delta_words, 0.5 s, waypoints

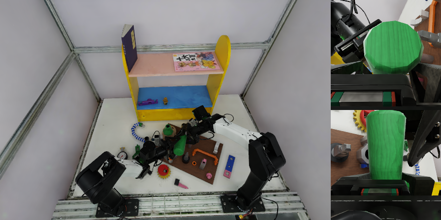R 75 748 424, -71 71 -3, -67 -65 35, 54. L 55 728 382, 86 13 49, 3 95 -30, 68. Camera 877, -1 76 65, 100 2 0

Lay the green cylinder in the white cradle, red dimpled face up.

R right 3 up 14 away 4 tipaway 3 ccw 1 close 14 L left 49 up 3 near 25 ccw 1 tipleft 3 open 1
